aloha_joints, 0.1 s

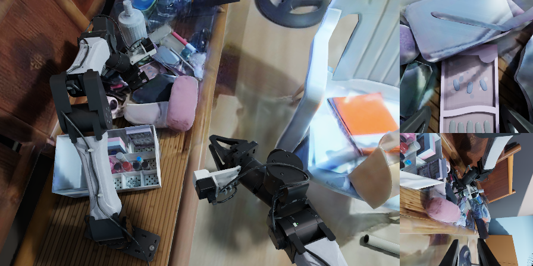R joints 38 65 41 7 -23 -79, 252 61 243, 44 86 -28, 41 8 91, 23. L joints 27 142 118 -52 27 62, 505 399 16, 38 -32 -87, -63 -77 0, 87. Camera 41 21 803, 37 13 -92, 33 -94 0
[0.468, 2.480, 2.062, -0.911, 0.479, 1.085, 0.95, 0.669, 1.136, 0.714, 0.126, -0.403, -1.375, 0.25]

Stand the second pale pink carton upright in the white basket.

[0.470, 2.506, 2.071, -0.933, 0.474, 1.099, 0.96, 0.669, 1.136, 0.714, 0.126, -0.403, -1.375, 0.24]
